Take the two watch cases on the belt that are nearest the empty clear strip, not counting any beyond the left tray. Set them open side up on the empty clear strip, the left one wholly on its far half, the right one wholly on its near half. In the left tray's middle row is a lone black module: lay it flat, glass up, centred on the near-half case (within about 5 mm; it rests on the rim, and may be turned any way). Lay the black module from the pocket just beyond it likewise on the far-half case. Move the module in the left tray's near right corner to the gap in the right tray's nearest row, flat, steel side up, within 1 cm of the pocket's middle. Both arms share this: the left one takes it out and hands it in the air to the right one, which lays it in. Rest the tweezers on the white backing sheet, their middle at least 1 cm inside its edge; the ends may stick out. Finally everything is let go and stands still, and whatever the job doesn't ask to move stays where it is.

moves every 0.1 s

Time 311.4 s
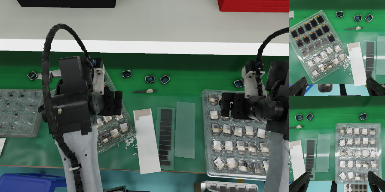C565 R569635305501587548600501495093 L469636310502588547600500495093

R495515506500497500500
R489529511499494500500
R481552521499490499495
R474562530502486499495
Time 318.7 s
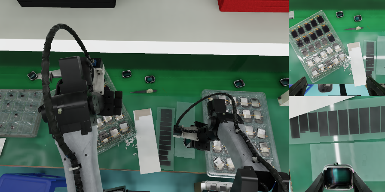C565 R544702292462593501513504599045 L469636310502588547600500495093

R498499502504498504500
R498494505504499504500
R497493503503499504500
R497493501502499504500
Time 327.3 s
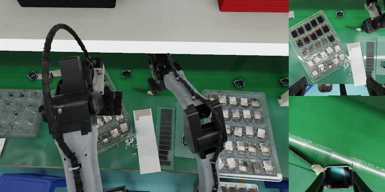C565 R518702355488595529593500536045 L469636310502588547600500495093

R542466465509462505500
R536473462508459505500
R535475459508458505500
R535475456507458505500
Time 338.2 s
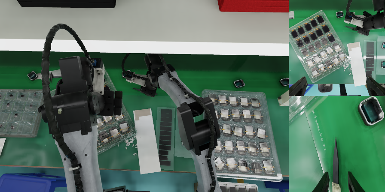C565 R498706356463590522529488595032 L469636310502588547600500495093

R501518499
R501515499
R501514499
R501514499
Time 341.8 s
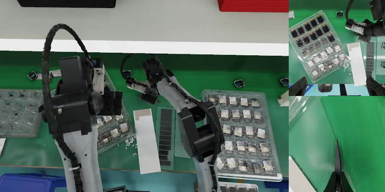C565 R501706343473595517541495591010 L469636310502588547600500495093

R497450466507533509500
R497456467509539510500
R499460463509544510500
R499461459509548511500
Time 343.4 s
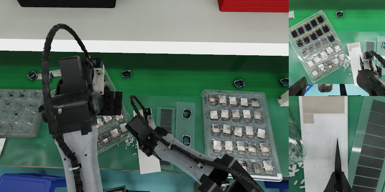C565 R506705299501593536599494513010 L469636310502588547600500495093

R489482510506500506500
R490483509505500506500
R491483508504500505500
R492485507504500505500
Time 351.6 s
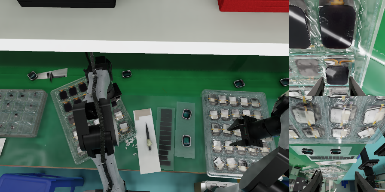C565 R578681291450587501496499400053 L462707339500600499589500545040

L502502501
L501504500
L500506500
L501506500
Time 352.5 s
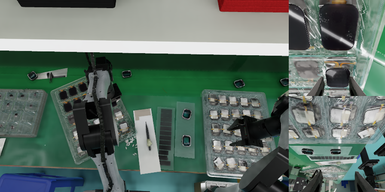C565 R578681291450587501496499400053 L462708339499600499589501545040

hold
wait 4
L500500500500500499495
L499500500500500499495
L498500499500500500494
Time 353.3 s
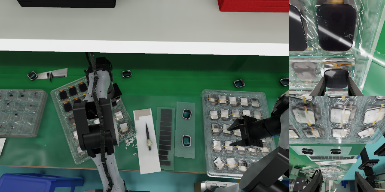C565 R578681291450587501496499400053 L463708339501600499589500545035

L496500497499500501494
L496500497499500501494
L496499497499500501495
L495492497499500501495
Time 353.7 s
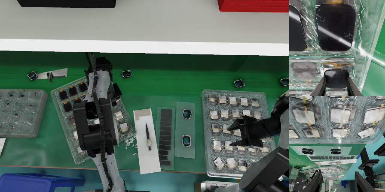C565 R578681291450587501496499400053 L463708339501600500589500545034

L494484496499500501507
L497473495
L500462493
L522463484501505501500
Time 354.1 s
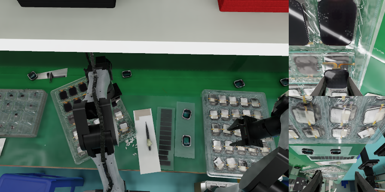C565 R578681291450587501496499400053 L463706338501600497589500545034

L543467473502510501500
L565473461502514501500
L574479459503516501500
L572484462504514501500
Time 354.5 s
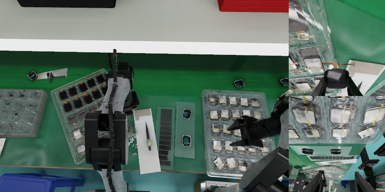C565 R578681291450587501496499400053 L482702326501600495595501530034

L569487464505512501500
L568488465505511501500
L570488465505510501500
L570489465505510500500
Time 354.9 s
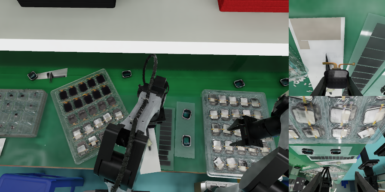C565 R578681291450587501496499400053 L510702310499600495600501508034

L570489464505509500500
L568490464504509500500
L568489464504509499500
L558489472504506499500
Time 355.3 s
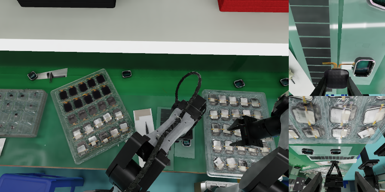C565 R578681291450587501496499400053 L534701295499600497600501490034

L550490480504504499500
L527493492
L509494501502497501500
L499493506502496501500
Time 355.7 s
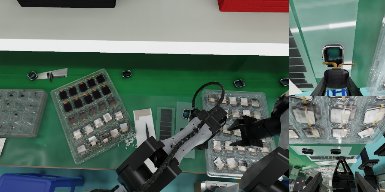C565 R578681291450587501496499400053 L544701289500600497599500485034

L498492507502496501500
L498492507502497501500
L498492507502498501500
L497493506
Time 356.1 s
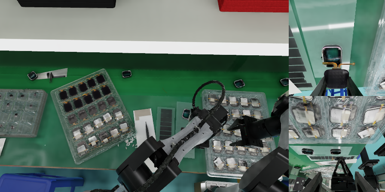C565 R578681291450587501496499400053 L545700290501600498599499487034

L495496504
L495498502
L497499501
L499499501
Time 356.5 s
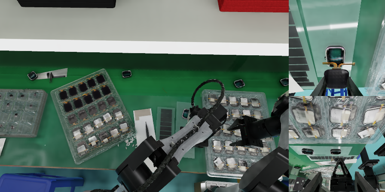C565 R578681291450587501496499400053 L544700290499600498599501488034

hold
hold
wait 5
L500507506501497499500
L500514512501494499500
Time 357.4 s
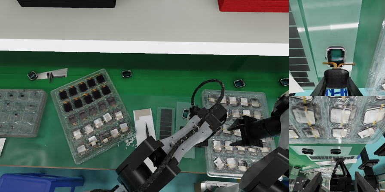C565 R578681291450587501496499400053 L544700291499600499599501489034

L500519512500494499500
L499524509499495500500
L499522503
L499518499
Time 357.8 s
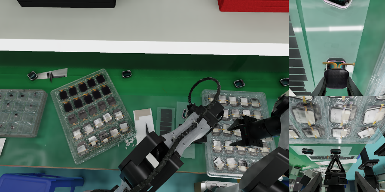C565 R578681291450587501496499400053 L544703295501600500600499493034

L498514497
L498512497
L497512496
L496511495
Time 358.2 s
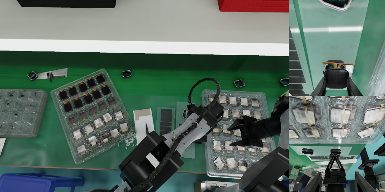C565 R578681291450587501496499400053 L545704295501600501600499493034

L496511495
L496511495498500502500
L497509496
L498506497
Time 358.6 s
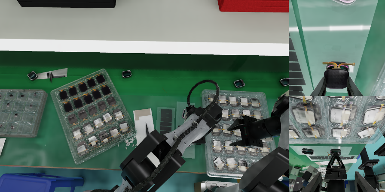C565 R578681291450587501496499400053 L543707294499600499600500494034

L500502499
hold
hold
hold
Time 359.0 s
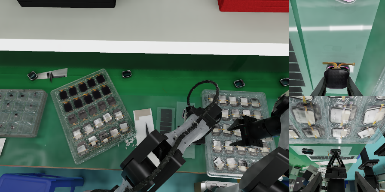C565 R578681291450587501496499400053 L543707294500600499600500494034

L500499499500500500515
L500499499500500500515
L500488499500500500509
L500476499
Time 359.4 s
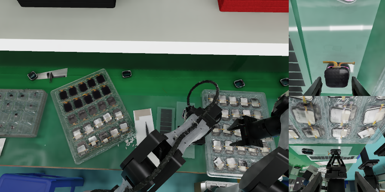C565 R578681291450587501496499400053 L543707294499600499600501494048

L493467504500496500500
L488460511501491499500
L465466524502477499500
L445473534501465499500
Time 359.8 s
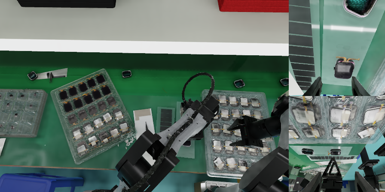C565 R578681291450587501496499400053 L538700299499600498600501507048

L430481541501456499500
L425488542501452500500
L426492539500453500500
L428493539501455500500
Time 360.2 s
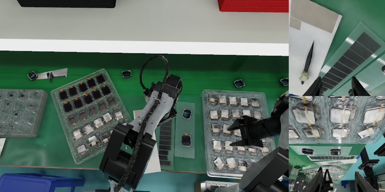C565 R578681291450587501496499400053 L516698313499600498587501550048

L429494541501457500500
L431496545501458500500
L434500545500455500500
L435502542499452500500
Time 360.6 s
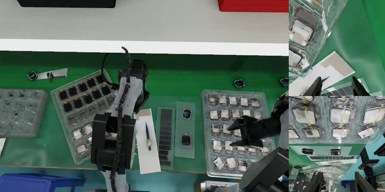C565 R578681291450587501496499400053 L492698328500600500554500584048

L434503540499449500500
L433503540499447500500
L431504540499447500500
L431504539498448499500
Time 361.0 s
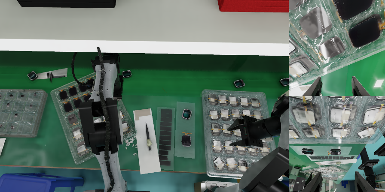C565 R578681291450587501496499400053 L466701346500600502496498600048

L442504531498455499500
L454503522497462499500
L478501505495476498500
L493499497495487498500
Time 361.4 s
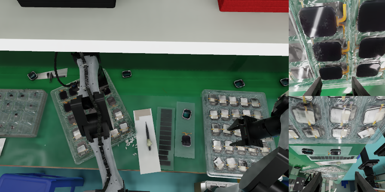C565 R578681291450587501496499400053 L450703356499600503462497592048

L503498491495495498500
L504498493496498499500
L503498497
L503498498
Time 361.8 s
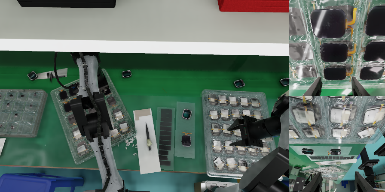C565 R578681291450587501496499400053 L450702355500600500457500590048

L503499499
L503501498
L502501499
hold
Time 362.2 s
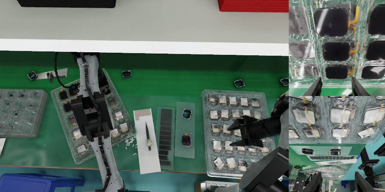C565 R578681291450587501496499400053 L451702354501600498457502590048

hold
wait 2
L500504501
L500508501501499500500
L500508501
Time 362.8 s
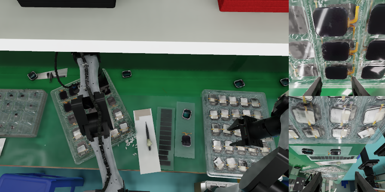C565 R578681291450587501496499400053 L451702354501600499457502590048

L500511500
L500510501
L500510501
L500509501
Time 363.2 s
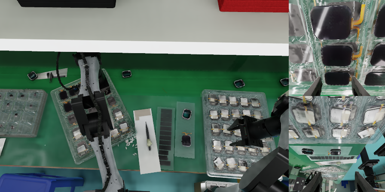C565 R578681291450587501496499400053 L451706354501600498457502590048

L500509501
L500508501
L500507501
L500504502
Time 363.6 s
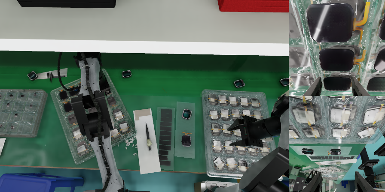C565 R578681291450587501496499400053 L451708354501600498457502590048

L500502501
hold
hold
hold
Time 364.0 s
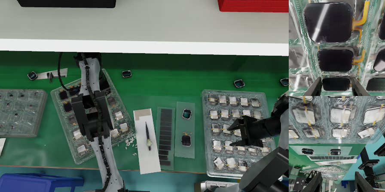C565 R578681291450587501496499400053 L451708354501600499457502590048

hold
hold
hold
hold
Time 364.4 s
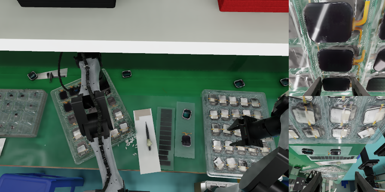C565 R578681291450587501496499400053 L451708354500600499457501590048

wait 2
L500496500
L500492500
L500492501
L500492502
L500492502
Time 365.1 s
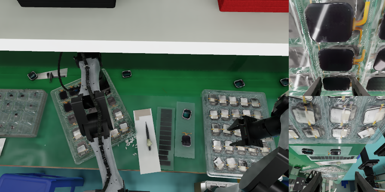C565 R578681291450587501496499400053 L451708354500600499457501590048

L500493502
L501495501
L501496501
L500497501
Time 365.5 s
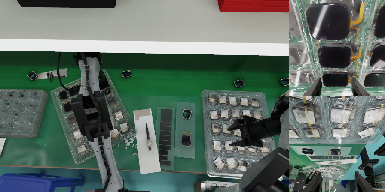C565 R578681291450587501496499400053 L451706355500600500457500590048

hold
L501502499
L501502499
hold
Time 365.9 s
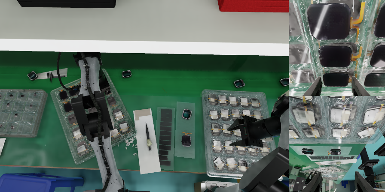C565 R578681291450587501496499400053 L451706354501600499457501590048

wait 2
L500502501
L500504501
L500506501
L499508501
L500508501
L500508500
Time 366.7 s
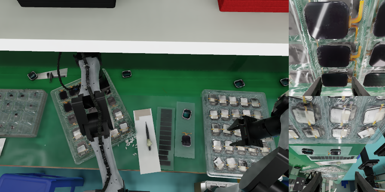C565 R578681291450587501496499400053 L451706355501600500457501590048

L500508499
L500507498
L500507498
L500506499
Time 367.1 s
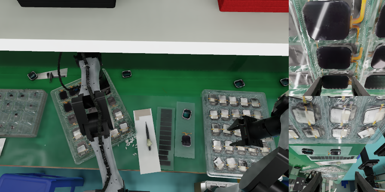C565 R578681291450587501496499400053 L451708354501600499457501590048

L500504499
L500502500
hold
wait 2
L500501500500500500495
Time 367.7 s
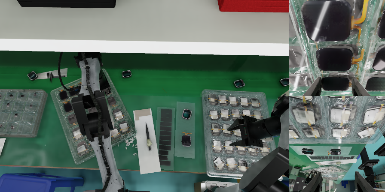C565 R578681291450587501496499400053 L451708355501600499457501590047

L500500500500500500495
L500500499499500500494
L500500498499500500494
L500500498499500500494
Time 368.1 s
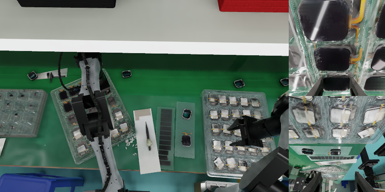C565 R578681291450587501496499400053 L451708355500600500457500590042

L500500498499500500494
L500492498499500500495
L500484499499500500507
L504472498
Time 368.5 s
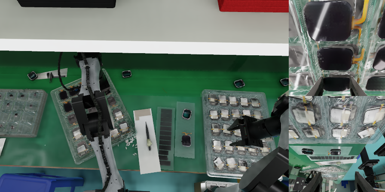C565 R578681291450587501496499400053 L451707354501600499457502590042

L508462499
L533468491501508500500
L557477482500514500500
L577481477501520500500
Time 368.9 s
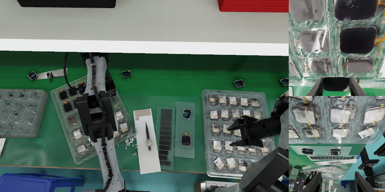C565 R578681291450587501496499400053 L463705348502600491464509593042

L584476485507523501500
L583476491511522500500
L580479491511521500500
L579482490510520499500
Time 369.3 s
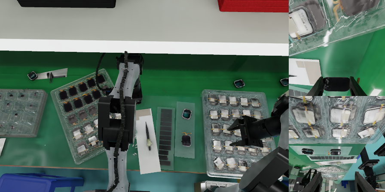C565 R578681291450587501496499400053 L492703339499600491490509599042

L581484489509520498500
L582484487509519498500
L583483487508519498500
L583482486508518497500
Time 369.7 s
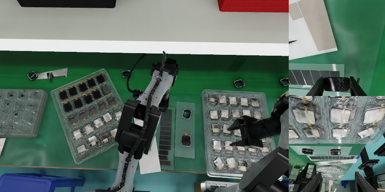C565 R578681291450587501496499400053 L520704330497600493516508598042

L582482486507518497500
L571484491506515497500
L558490492504512498500
L531496495501506499500
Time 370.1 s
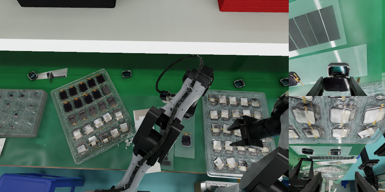C565 R578681291450587501496499400053 L544701324499600498536502593042

L510496500
L499493505
L498491507
L499491507
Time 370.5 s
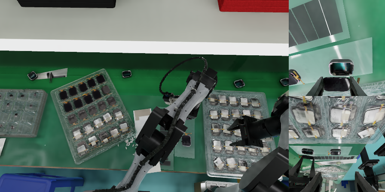C565 R578681291450587501496499400053 L546702323499600497537503593042

L499491508502498499500
L500492507
L500495504
hold
